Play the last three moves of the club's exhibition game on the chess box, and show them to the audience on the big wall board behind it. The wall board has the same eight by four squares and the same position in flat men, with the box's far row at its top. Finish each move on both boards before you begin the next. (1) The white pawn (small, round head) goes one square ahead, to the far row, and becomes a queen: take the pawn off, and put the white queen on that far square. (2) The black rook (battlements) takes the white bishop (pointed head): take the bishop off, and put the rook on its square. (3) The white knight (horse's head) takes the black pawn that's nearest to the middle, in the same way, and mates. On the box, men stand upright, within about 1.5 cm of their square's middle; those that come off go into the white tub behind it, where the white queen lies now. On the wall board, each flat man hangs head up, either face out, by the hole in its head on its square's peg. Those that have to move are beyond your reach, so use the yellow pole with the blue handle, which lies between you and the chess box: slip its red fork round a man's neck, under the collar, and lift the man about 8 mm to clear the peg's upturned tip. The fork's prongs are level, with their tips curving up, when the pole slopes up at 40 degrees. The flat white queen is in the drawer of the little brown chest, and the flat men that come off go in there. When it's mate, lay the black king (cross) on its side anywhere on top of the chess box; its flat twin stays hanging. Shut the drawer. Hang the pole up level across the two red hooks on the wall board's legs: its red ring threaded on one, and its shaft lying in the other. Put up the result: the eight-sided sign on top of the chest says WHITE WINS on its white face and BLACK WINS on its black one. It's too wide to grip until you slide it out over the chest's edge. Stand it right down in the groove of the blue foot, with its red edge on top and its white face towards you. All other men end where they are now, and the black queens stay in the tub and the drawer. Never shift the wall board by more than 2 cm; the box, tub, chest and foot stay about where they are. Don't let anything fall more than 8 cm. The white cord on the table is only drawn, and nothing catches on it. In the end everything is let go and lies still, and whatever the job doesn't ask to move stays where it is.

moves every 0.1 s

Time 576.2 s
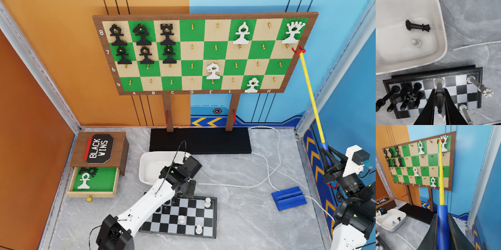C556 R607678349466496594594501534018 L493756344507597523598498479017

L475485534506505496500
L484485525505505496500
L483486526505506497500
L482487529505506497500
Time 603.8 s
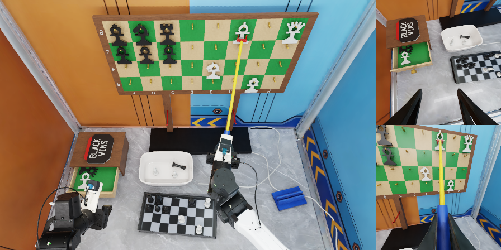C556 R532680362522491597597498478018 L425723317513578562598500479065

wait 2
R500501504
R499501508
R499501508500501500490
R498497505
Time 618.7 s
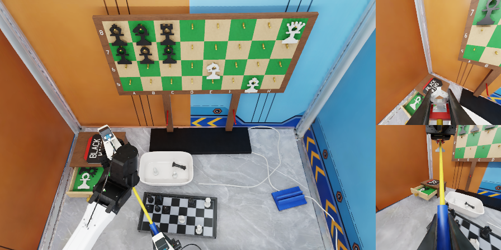C556 R470727301450502586586498551018 L432681360448519583585502553030

L501498500501501499495
L501498500501501499505
L500498500
hold
L500498499
L500498499
L500498499
L500498499
L500498499
L500498499
L500498499
hold
L499498499
L497488501
L495478503
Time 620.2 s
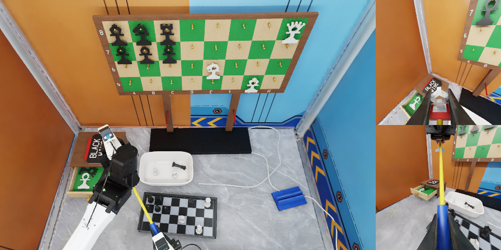C556 R471726301450502586586498550018 L433681360449519584586502552030

L485476510502499499500
R500503500 L475479519504498499500
R500507498 L461488509503497499500
R500508496 L450491498503496500500
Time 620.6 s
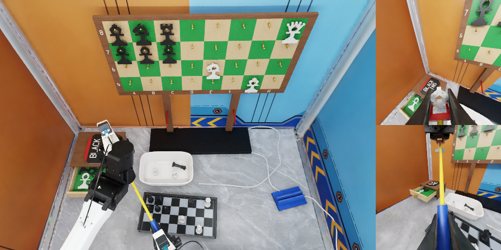C556 R471725303449502586586497551018 L432680363455523586589502546030

R500507493 L440490486504494501500
R501504493 L445485486505492502500
R504502496499504504490 L451479490500495503500
R508501499498507505490 L454478495493497504500
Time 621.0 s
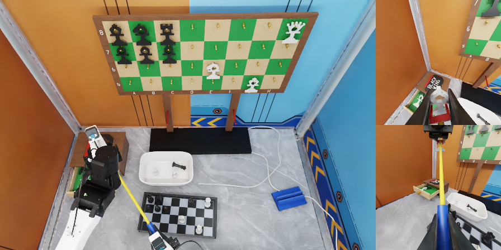C556 R468727301444504583583492556018 L424683359459529586591504542031

R509501500498507506490 L456483497487499505500
R510501501497508507490 L459485500485500506500
R510500505498508505490 L482516501476507505500
R507500504499505504490 L500544506467513504500
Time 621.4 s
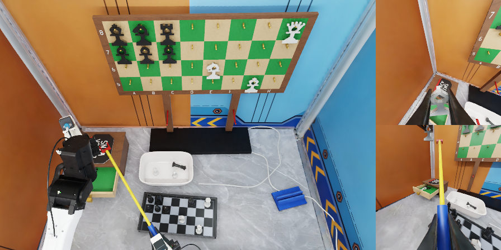C556 R469727299447503585585497553018 L411672358457532584590508543030

R505500503500503503490 L501561506464513502500
R503500503500503502490 L497563503465512501500
R506487511501504502490 L498557498470510499500
R509475519501506503490 L499550497475509498500
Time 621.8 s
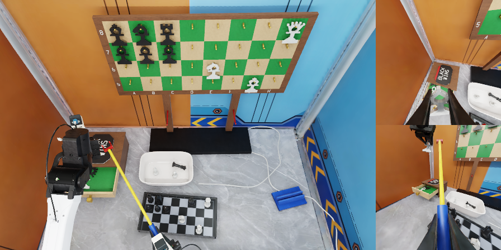C556 R470727300449503586586497552018 L411686361466555576594518529030

R513467527502508503490 L500551497477508497500
R515460531502509503490 L499555497477507497500
R514462530503508501490 L498558498477507497500
R515466530502508499490 L497563499477507496500
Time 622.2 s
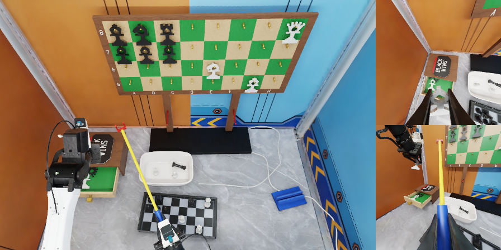C556 R476716310457499590590501543018 L410697360473568569596518519030

R515469531502508497490 L497567501478507495500
R515469531502508497490 L497566501480507494500
R515468530502507497490 L498565501482506494500
R514468529502507497490 L499561501484506494500
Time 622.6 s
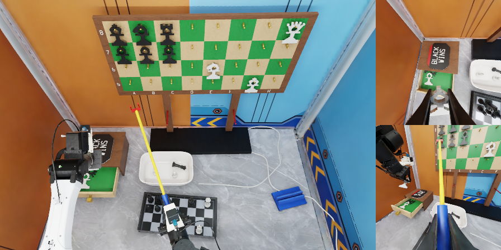C556 R482707320466498594594500534018 L409714360481580557598515511030

R513468528502506497490 L499559502485505494500
R508475520502504497490 L499545502489504495500
R508476520502504496490 L498546502489504495500
R509476523502504496490 L498548501489504495500
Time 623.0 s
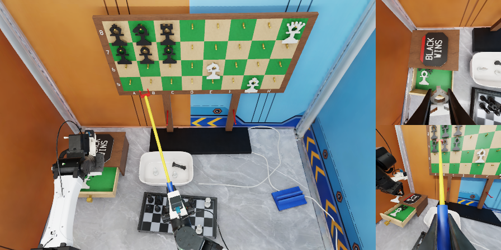C556 R486700327472498596596499528018 L409726361488585551599510506030

R511471528502505496490 L497556501487504494500
R509476523502504497490 L498549500488503495500
R508477522502504497490 L498548499488503495500
R508478524501505496490 L499547498488503496500
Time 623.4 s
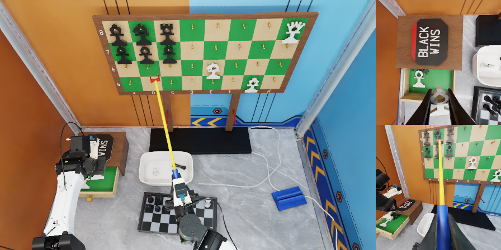C556 R491692334478495598598499522018 L408738362493590544600506503030

R510474530501506496490 L498551497487503495500
R510472535501508497490 L498556496485502496500
R507477537501509496490 L499557494484502496500
R501489529500507495490 L500545493487501498500
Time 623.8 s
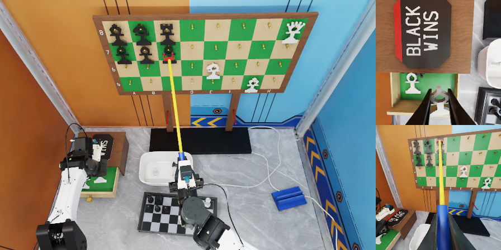C556 R495681344487492599599501513018 L407750363497594535600502501030

R494496526499506495490 L500541492487501498500
R489499525499506497490 L499540491487501498500
R486496527500507498490 L499540491487501498500
R488496527501507499490 L499538491488500499500
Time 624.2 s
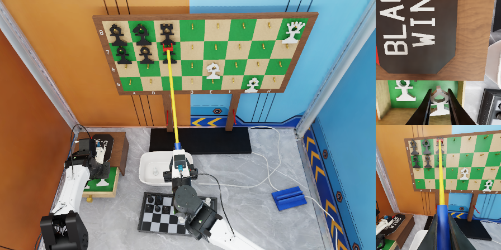C556 R491679351491491599600501509018 L408759363499596528600501500030

R491502519500505498490 L499527491490500499500
R492508511500502497490 L499519491492500499500
R495507506499501497490 L499515490493500500500
R496505505 L499514490493500500500
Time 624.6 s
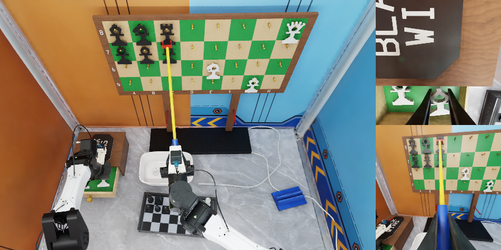C556 R490679353493491599600501507018 L408761363499596527600501500030

R497505505 L499515490493500500517
R496505505 L499515490493500500517
R496505505 L499515490493500500511
R497505505 L499515489493500500500
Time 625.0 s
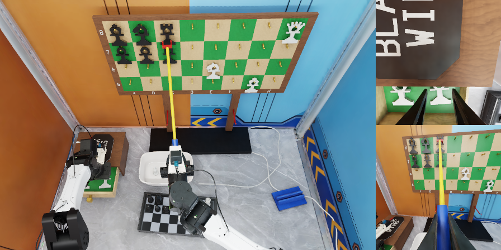C556 R490679353493491599600501507018 L408761363499596527600501500046

R497505505 L499515489493500500500
R497505505 L499514489493500499500
R497505505 L499514489493500500500
R497505505 L499514490493500500500
R497504504 L499502490496500500500
R498502503 L499490491499500500500
